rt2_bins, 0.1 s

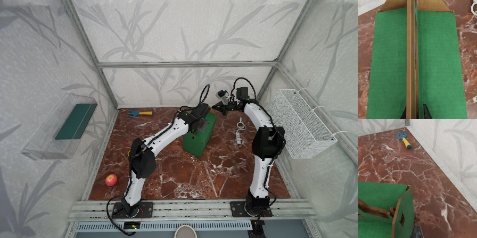R 532 -161 212, 36 82 -44, 91 -40 0, 0. L 397 -63 211, 56 -31 -76, -49 -87 0, 13. Camera -133 63 882, 65 0 -76, -1 -100 -1

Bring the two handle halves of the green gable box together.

0 128 128 128 128 128 128 255 128 128 126 128 128 128 223
